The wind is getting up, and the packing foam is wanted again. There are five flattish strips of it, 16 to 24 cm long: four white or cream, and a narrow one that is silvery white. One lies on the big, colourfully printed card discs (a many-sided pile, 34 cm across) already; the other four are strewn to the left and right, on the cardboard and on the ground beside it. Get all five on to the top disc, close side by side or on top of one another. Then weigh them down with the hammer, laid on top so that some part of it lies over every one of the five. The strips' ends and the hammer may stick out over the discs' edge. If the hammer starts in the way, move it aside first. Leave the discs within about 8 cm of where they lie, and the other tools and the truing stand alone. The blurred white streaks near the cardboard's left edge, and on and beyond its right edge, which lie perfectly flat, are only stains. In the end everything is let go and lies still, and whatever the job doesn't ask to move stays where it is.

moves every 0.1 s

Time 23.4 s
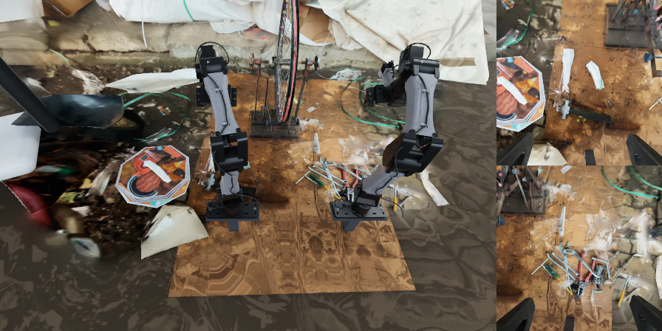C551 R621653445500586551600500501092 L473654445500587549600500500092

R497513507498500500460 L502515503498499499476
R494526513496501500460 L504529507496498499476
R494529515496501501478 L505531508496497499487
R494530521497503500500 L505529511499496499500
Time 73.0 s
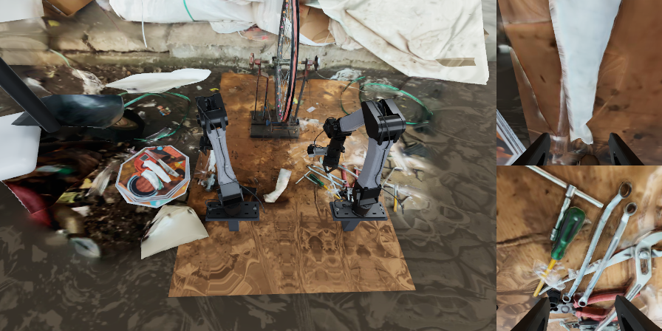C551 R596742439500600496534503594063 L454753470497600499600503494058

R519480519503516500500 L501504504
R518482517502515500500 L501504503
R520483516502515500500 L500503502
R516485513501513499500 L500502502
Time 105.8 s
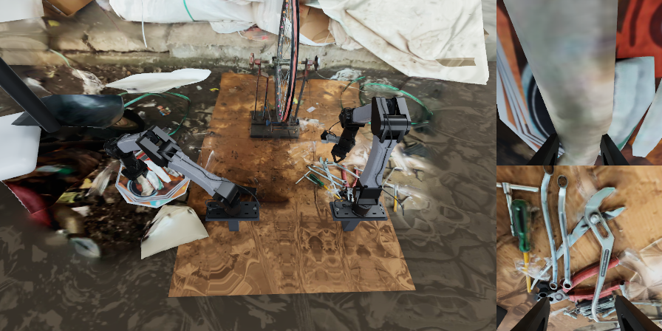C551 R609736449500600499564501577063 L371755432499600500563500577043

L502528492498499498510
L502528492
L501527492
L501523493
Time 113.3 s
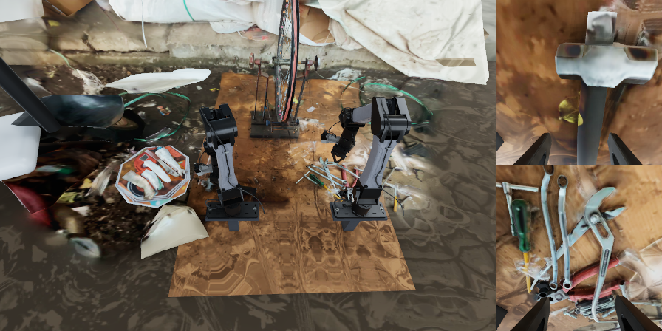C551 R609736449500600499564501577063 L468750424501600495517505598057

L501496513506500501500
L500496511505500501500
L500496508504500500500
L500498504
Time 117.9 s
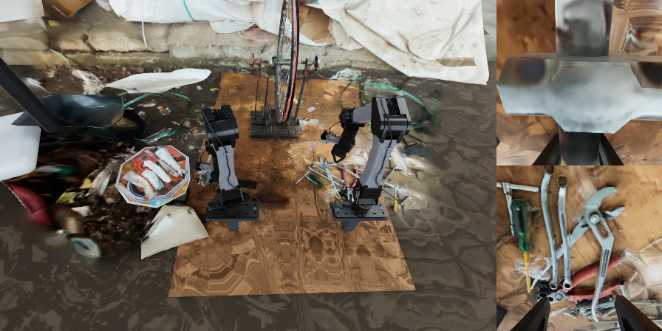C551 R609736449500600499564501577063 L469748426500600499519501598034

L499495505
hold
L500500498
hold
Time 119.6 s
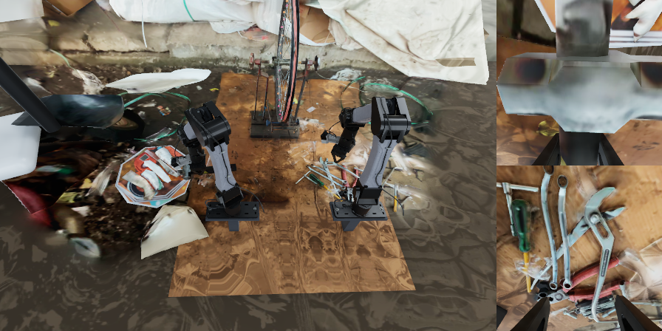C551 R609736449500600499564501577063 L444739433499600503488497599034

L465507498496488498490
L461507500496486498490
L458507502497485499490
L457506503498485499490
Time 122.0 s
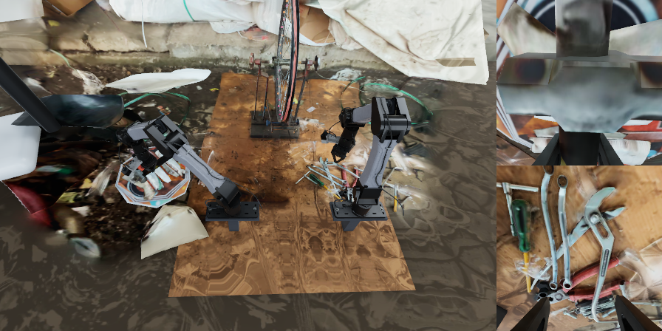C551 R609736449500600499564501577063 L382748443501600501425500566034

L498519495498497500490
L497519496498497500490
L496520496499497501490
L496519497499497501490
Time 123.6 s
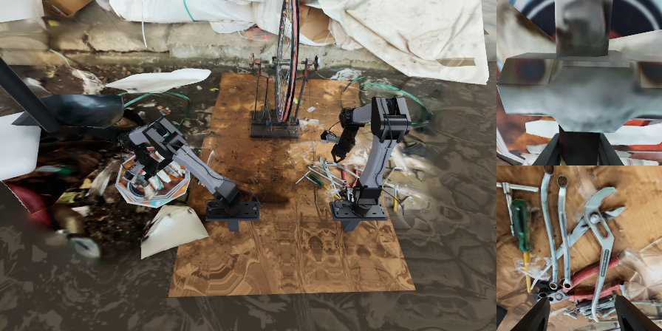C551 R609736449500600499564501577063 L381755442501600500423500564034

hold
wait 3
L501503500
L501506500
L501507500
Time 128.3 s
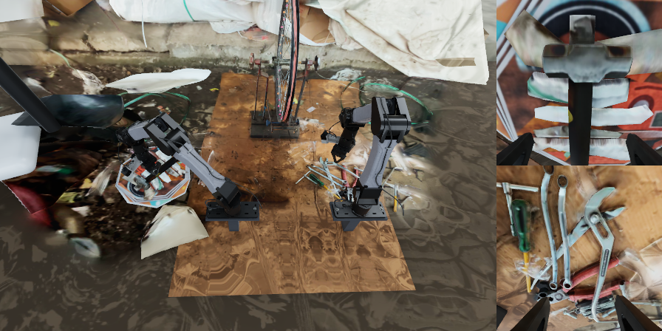C551 R609736449500600499564501577063 L382744441497600503423496563091

L534459480498500496500
L535462479497500496500
L535461479498500496500
L534459480498500496500
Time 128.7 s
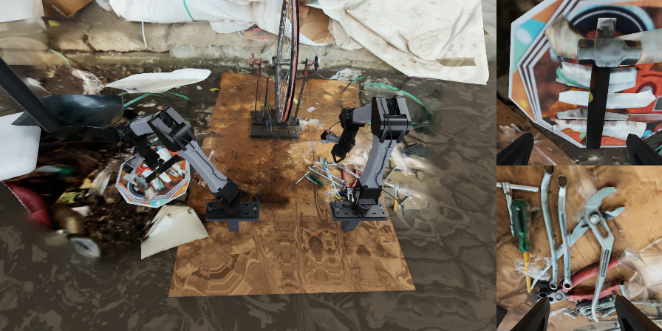C551 R609736449500600499564501577063 L389733436497600502423496563092

L527470485498500496500
L521483489498500496500
L517494491497500495500
L517499491497500494500
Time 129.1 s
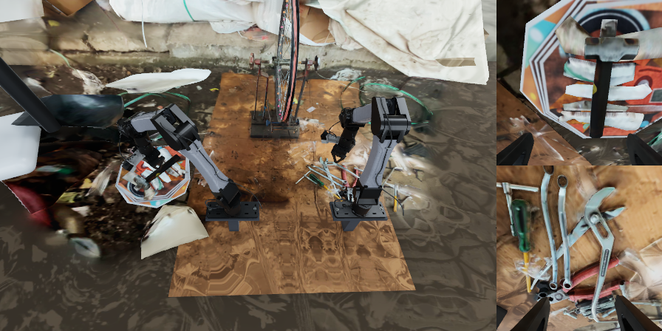C551 R609736449500600499564501577063 L391727434496600503423495563092

L515498492497500495500
L515498493497500495500
L513497494498500496500
L509496496
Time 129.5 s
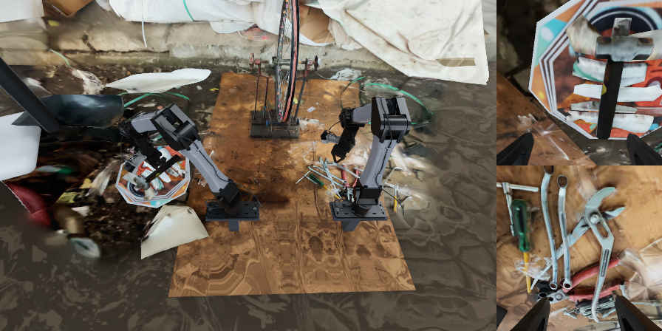C551 R609736449500600499564501577063 L394728432500600500422500563092

L504495499
L501496501
L500499502
hold
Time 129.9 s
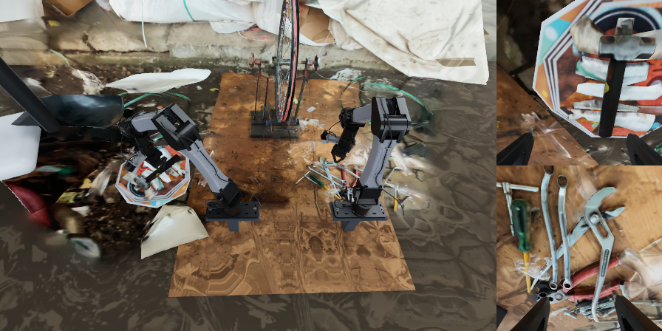C551 R609736449500600499564501577063 L395727432500600500422500563092

L500500502
hold
hold
hold
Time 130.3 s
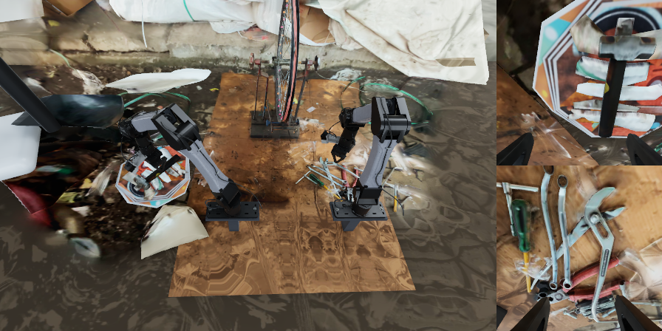C551 R609736449500600499564501577063 L395727432500600500422500563092

hold
hold
hold
hold
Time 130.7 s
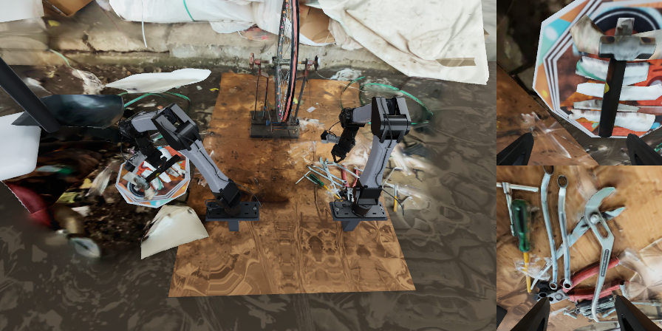C551 R609736449500600499564501577063 L395727432500600500422500563092

hold
hold
hold
hold
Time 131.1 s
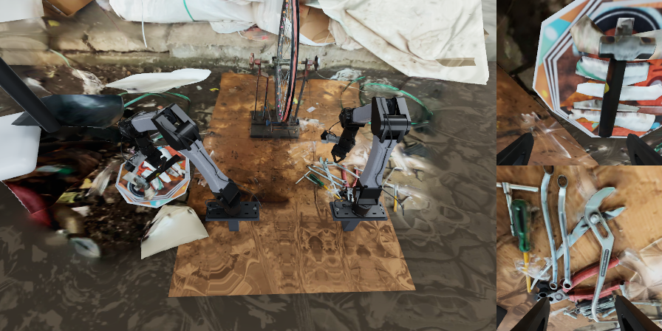C551 R609736449500600499564501577063 L395727432500600500422500563092

done
